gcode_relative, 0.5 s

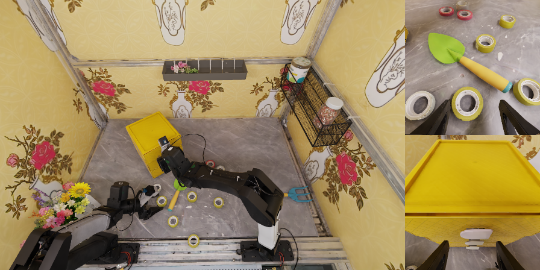R 352 105 185, 74 50 -45, 56 -83 2, 58. L 193 146 42, 33 -78 -53, -91 -41 3, 64. Camera -131 -62 885, 65 0 -76, -1 -100 -2

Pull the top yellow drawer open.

T1 G91 G1 X3.9 Y2.3 Z-1.1 A0.2 B0.0 C-0.1 S56.5
T2 G91 G1 X4.8 Y-9.0 Z-18.5 A0.0 B-0.3 C0.1 S63.8
